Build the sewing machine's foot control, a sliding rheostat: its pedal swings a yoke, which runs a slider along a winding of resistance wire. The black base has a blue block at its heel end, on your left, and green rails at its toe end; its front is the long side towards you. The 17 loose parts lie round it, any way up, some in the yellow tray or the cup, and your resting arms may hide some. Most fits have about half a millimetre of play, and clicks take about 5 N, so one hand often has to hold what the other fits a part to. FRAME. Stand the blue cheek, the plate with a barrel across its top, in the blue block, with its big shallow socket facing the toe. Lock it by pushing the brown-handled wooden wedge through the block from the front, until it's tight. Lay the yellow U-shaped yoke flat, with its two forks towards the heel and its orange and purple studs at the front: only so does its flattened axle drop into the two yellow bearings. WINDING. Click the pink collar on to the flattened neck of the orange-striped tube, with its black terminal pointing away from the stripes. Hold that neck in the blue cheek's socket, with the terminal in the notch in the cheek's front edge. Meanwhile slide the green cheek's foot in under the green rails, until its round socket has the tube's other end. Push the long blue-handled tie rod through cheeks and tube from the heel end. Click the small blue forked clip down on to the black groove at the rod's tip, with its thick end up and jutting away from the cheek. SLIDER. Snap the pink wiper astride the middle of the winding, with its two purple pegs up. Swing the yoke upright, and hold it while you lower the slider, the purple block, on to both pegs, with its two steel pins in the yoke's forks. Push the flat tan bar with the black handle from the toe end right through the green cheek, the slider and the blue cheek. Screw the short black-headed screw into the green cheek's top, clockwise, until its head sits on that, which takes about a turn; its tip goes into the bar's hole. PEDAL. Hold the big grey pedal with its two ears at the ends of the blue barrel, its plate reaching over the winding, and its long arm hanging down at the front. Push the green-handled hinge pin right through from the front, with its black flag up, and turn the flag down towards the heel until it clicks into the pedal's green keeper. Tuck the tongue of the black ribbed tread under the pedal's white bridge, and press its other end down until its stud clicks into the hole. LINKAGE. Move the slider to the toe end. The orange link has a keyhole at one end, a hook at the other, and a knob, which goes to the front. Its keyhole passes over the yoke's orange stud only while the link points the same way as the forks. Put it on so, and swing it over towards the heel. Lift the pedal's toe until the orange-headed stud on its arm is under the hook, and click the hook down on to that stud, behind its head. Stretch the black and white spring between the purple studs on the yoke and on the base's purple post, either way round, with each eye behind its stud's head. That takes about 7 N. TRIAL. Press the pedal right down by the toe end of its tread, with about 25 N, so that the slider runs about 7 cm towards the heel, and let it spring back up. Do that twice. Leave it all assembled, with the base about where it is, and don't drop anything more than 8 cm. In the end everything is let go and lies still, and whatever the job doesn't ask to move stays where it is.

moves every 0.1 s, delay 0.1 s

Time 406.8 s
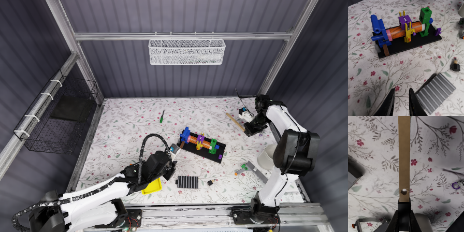C551 R603693369495599511590500545016 L501685328552562558573503432021

R501477455501469505490
R500477455502469505490
R499478454502468506490
R499478454504468507490
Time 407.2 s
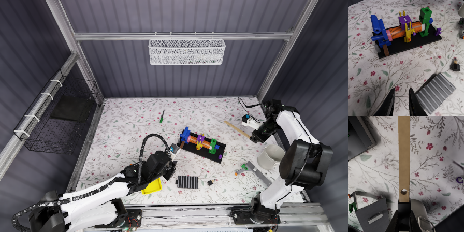C551 R605688356490599509574502567016 L501685328552562558573503432021

R499479454504468507490
R499483457506470506490
R499487462508472505490
R494504474507479504490
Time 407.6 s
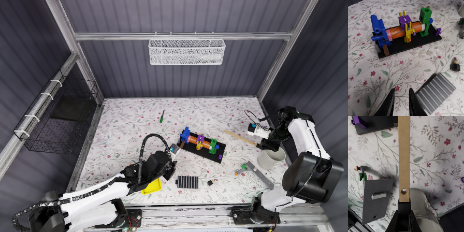C551 R609684344484598510554500584016 L501685328552562558573503432021

R490516486506485504490
R488523496505491503490
R490517503506494503490
R489509505505497502490
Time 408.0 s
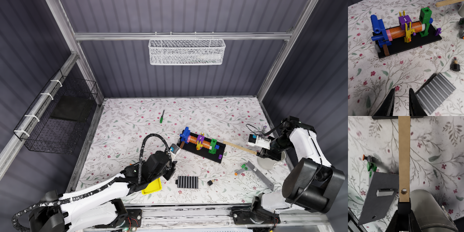C551 R608692337481598509543500590016 L501685328552562558573503432021

R487504505504497503490
R486502502503498503490
R486501500501499503490
R487500499501500503490
